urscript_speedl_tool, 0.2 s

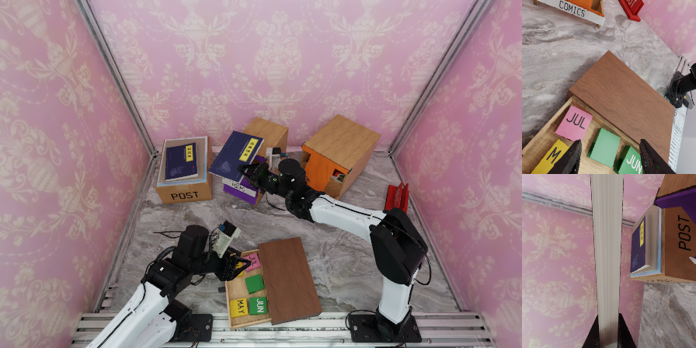R -60 613 522, -84 10 54, 22 96 16, 10. L -56 739 280, 77 56 30, 59 -45 -67, 54. Camera 885, 0 77 63, 100 0 0

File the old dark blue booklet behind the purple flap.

speedl(in_tool([0.001, -0.004, 0.001, 0.02, 0.01, 0.00]), a=5) # right
rq_move(255) # right
speedl(in_tool([0.083, -0.048, -0.020, -0.11, 0.51, -0.49]), a=5) # left
rq_move(119) # left
